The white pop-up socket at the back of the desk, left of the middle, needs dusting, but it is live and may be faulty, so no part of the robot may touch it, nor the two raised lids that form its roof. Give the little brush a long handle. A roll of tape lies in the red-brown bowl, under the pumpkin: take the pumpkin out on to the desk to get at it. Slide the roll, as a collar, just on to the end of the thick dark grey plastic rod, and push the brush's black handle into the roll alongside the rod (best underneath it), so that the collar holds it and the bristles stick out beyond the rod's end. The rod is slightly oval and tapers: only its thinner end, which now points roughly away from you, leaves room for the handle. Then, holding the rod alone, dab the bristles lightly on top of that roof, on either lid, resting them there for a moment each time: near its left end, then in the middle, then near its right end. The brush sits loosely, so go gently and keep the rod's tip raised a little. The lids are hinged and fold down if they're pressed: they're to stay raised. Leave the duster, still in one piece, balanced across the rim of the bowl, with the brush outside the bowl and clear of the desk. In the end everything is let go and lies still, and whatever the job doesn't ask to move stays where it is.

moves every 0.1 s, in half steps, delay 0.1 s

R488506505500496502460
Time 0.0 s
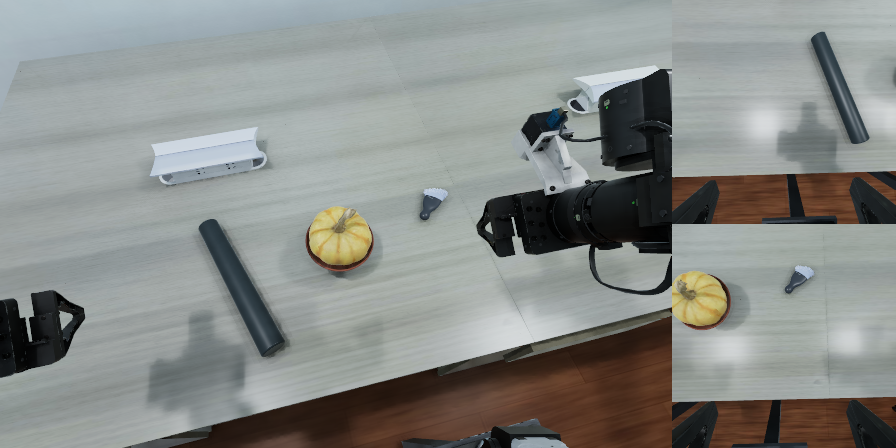C559 R560603312489588545598501521095 L418601277490588546597499522095

R479512511497494505460
R457524524494486509466
R435536537490480514486
R428540539490478516493
R424540540491478518500
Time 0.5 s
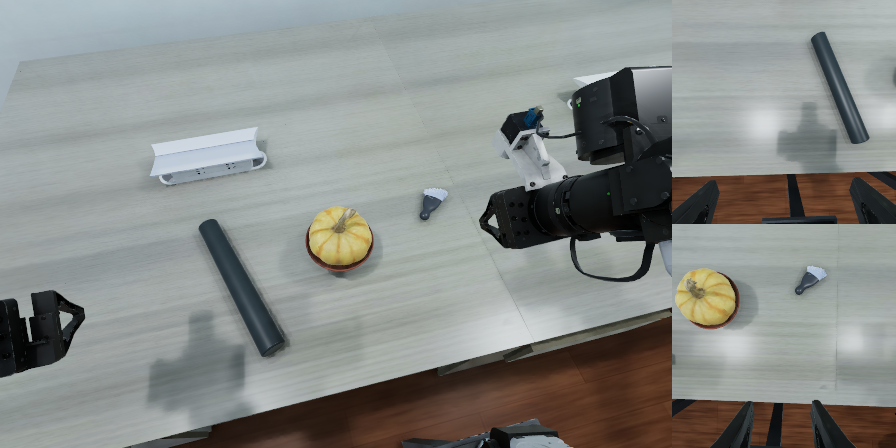C559 R555607315484590541596504528043 L418601277490588546597499522095

R422538540491478520500
R420536539492478523500
R417538541490476522500
R415536540490476522500
R416534538490476522500
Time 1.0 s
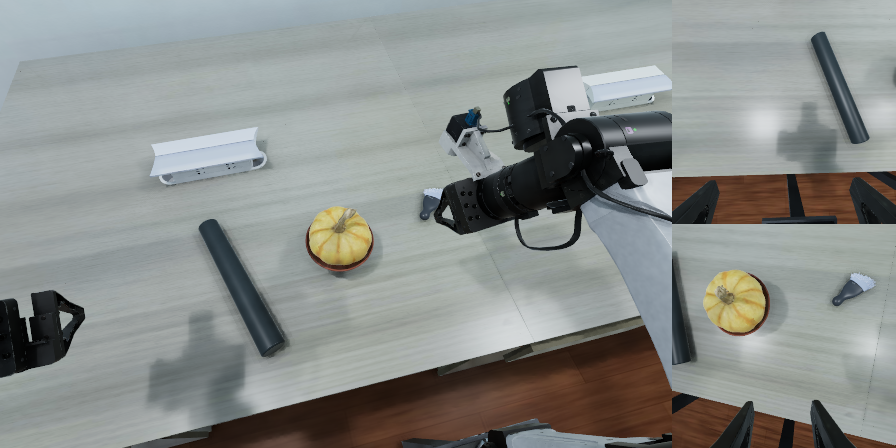C559 R542615322471590531591516539042 L418601277490588546597499522095

R413530540492474523500
R413522544496474524500
R413518542496472524500
R420516538497474522500
R428514531497476520500
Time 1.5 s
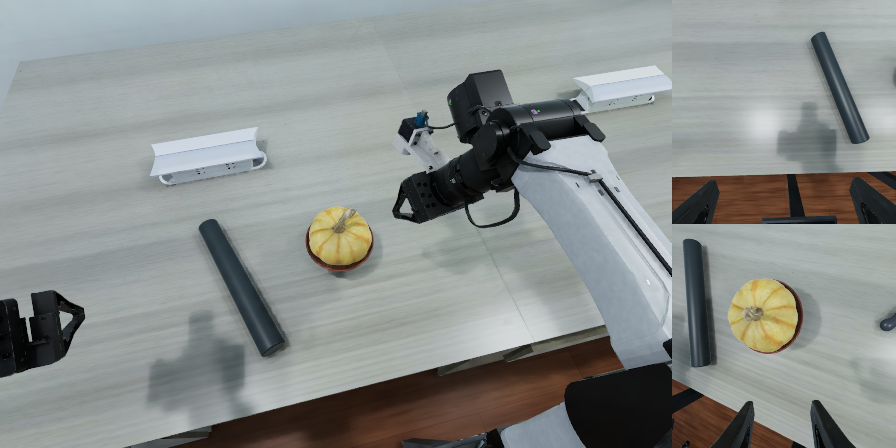C559 R528624330458589519582529549042 L418601277490588546597499522095

R438510524498480518500
R448504518498482516500
R455502513498486514500
R460500511498486514500
R467498506499490510500
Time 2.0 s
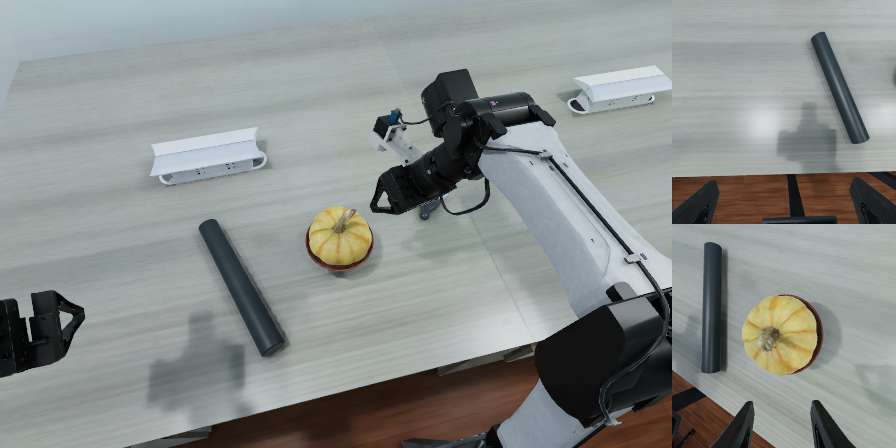C559 R520628335450586513576535555042 L418601277490588546597499522095

R470498505498490510500
R472500505498490510500
R469502507498490510500
R470504505496490509500
R470502503498490508500
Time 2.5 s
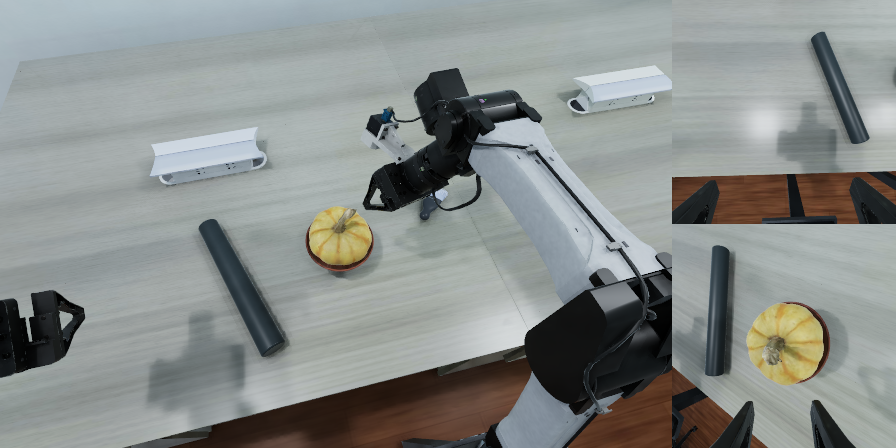C559 R517629337448585511573538557042 L418601277490588546597499522095

R475498500498490508500
R480496497499492506500
R484496496499494506500
R484496496499494506500
R485498494497494505500
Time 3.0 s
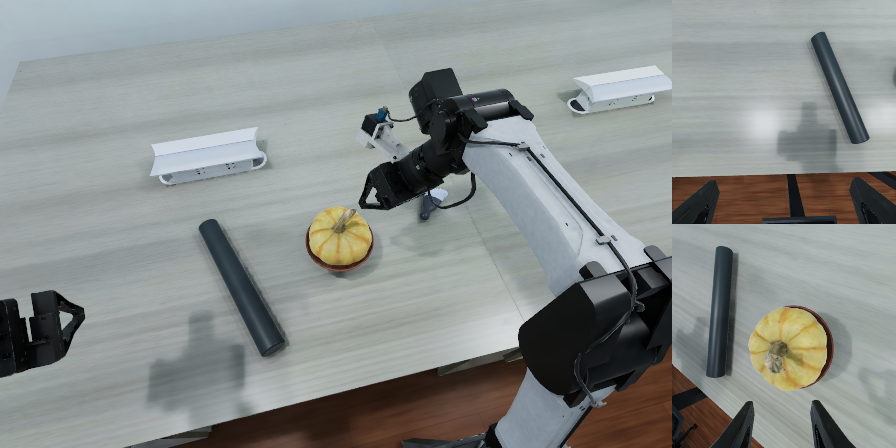C559 R515630337447584510572539558042 L418601277490588546597499522095

R485498494497494505500
R487498495497496505500
R493500494
R497500495
hold
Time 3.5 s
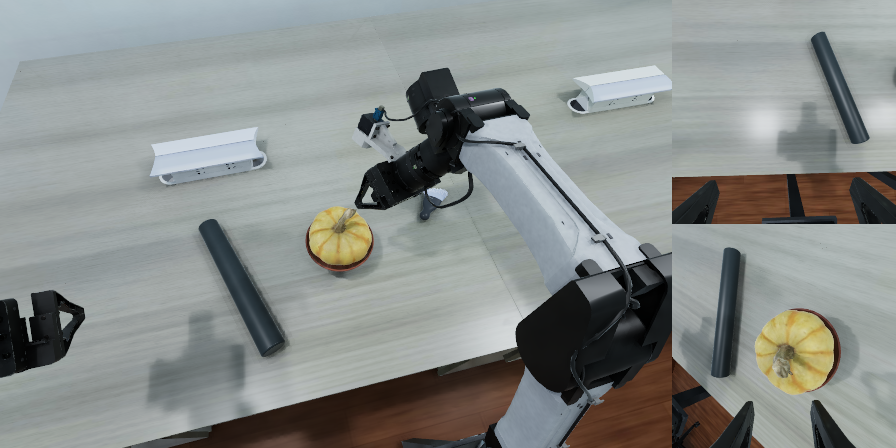C559 R513629337444583508569541559042 L418601277490588546597499522095

hold
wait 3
R495510503
R489520503500498502500
R476536504497498503500
R468550504497498505500
